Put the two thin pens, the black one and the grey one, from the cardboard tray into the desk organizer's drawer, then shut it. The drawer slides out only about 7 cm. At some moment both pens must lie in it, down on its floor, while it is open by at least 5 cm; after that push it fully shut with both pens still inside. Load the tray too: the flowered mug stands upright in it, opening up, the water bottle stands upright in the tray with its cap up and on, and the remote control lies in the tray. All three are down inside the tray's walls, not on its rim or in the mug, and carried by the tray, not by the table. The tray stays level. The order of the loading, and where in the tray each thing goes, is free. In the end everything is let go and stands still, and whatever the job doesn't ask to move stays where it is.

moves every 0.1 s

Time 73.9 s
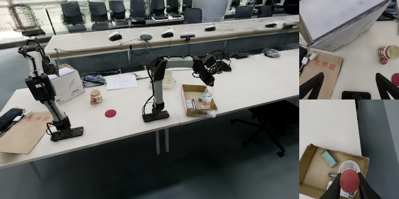C539 R606653483562577515523500403030 L326635481486589544596501529094

R496521505500498501490
R495517504
R495512504
R497506505
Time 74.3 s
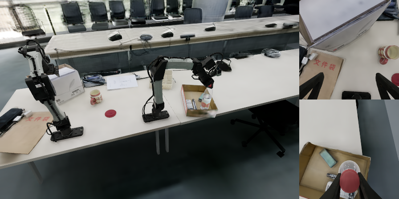C539 R605656482561578514523500403030 L326635481486589544596501529094

R497505505
R496506505
R496506504
R497505503
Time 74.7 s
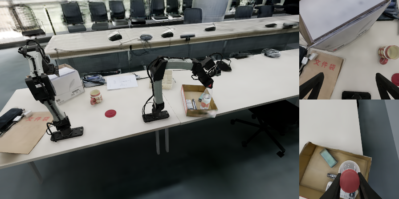C539 R605657483561577515524500403030 L326635481486589544596501529094

R498502502
R498503501
R498502501
R499503501
R499502501
R499502501
R499502500
R499502500
R499502500
R499502500
R499502500
R499502500
R499502500
R499502500
R499502500
R499502500
R499502500
R499502500
R499502499499500501534
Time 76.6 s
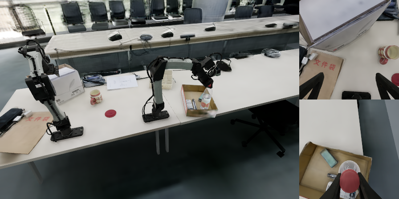C539 R605657484562577515524500403036 L326635481486589544596501529094

R499502499499500501534
R499502499499500501522
R500502499
R500502499
R500502499
R490494497499500504500
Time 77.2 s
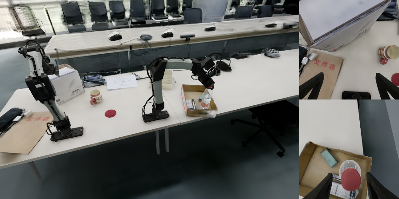C539 R604657484561578515524500403063 L326635481486589544596501529094

R482485495498500507500
R478467500499497505500
R479450506500494500500
R462462521501486498500
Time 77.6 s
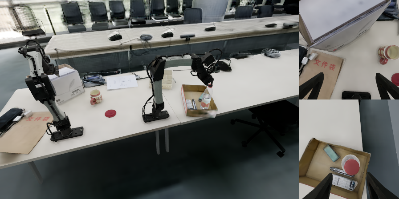C539 R600650484558580516527499404063 L326635481486589544596501529094

R443478533501479498500
R427495539500475501500
R423505539500474502500
R426511537499475503530
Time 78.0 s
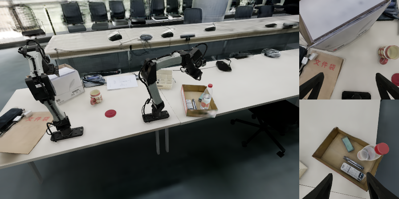C539 R578647497553579530551499414070 L326635481486589544596501529094

R428512536499476503531
R429511536499477503516
R430509535499478502500
R430510532499480502500
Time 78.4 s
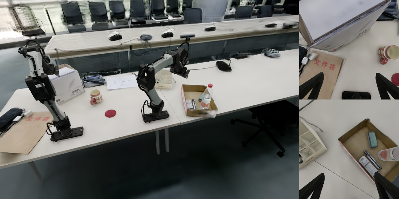C539 R553650512538581545577500436092 L326635481486589544596501529094

R432510528499482501500
R432510524499483501500
R433510523499483501500
R432510518499483501500
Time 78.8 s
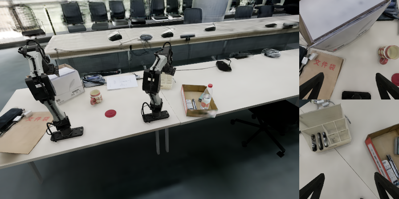C539 R527654522522582552593500462092 L326635481486589544596501529094

R431510515499483501500
R430510509499483500500
R429510506500483500500
R428511502499483500500
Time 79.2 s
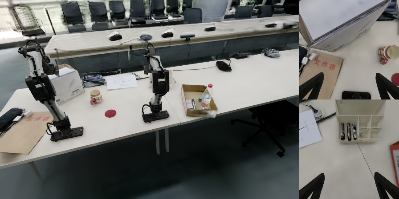C539 R500657524504584554600500492092 L326635481486589544596501529094

R428512501500483500500
R427510500501482501500
R425509501502482501500
R423508501502481501500
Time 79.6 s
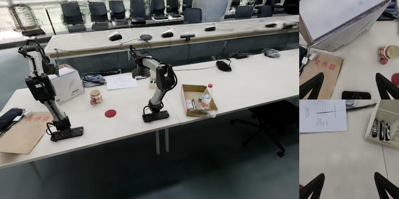C539 R474662521490587549598499522092 L326635481486589544596501529094

R420506501502480502500
R419501502504479503500
R416496503505478505500
R413496502504477505500
